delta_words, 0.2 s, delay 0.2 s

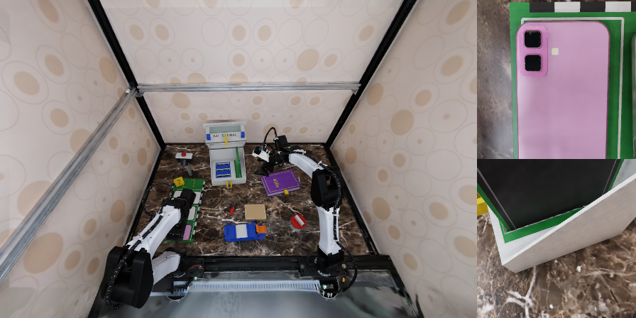R 110 776 601, -71 69 16, 26 4 97, 94. L -278 821 276, -34 94 1, 5 0 100, 88. Camera 887, 0 76 64, 100 0 0

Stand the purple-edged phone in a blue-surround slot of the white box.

R up 80 near 28 tipnear 8 cw 7 tipleft 12 open 1 L left 10 down 31 away 11 tipaway 3 cw 1 open 1
